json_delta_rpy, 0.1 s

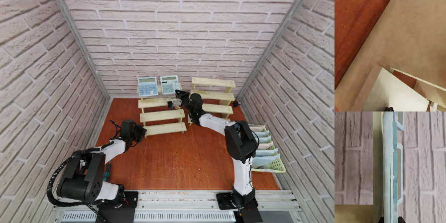R 564 -4 246, 86 51 1, -1 0 100, 11. L 372 202 76, 66 -40 -63, 52 -36 77, 0. Camera -48 60 799, 63 0 -78, 0 -100 1

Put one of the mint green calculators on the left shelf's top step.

{"right": {"position": {"x": 0.0, "y": -0.1, "z": 1.0}, "rotation": {"roll": 0.2, "pitch": -0.2, "yaw": 0.0}, "grip": 0.50}}
